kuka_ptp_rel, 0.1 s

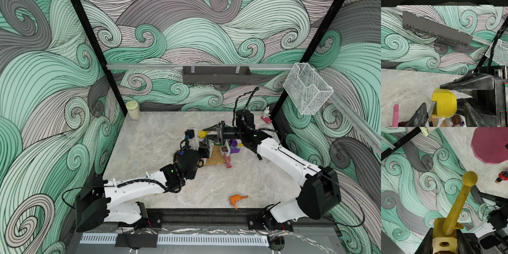R joints 27 87 69 -6 -49 106, 318 3 290, 19 94 -27, -59 -11 -80, 27. L joints -62 73 46 23 -44 -23, 282 22 305, 95 -31 -5, -28 -90 34, 49. Camera -132 66 861, 65 1 -76, 1 -100 0

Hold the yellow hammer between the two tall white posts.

R: GRIP(0.0)
L: PTP_REL {A1 0.00, A2 -0.11, A3 -0.01, A4 -0.06, A5 0.05, A6 0.00}
L: GRIP(49.0)
